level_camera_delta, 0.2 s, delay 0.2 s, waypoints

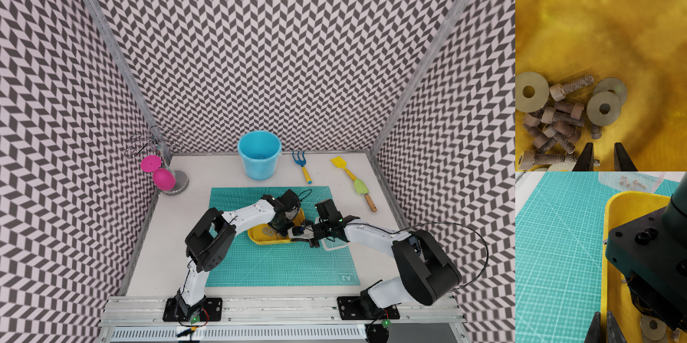R 128 820 313, -79 61 -3, -15 -15 98, 7. L 95 845 363, 25 97 8, 69 -12 -71, 18. Camera 882, -1 78 63, 100 2 0

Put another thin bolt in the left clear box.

R499500501501500501496 L498504498500500501501
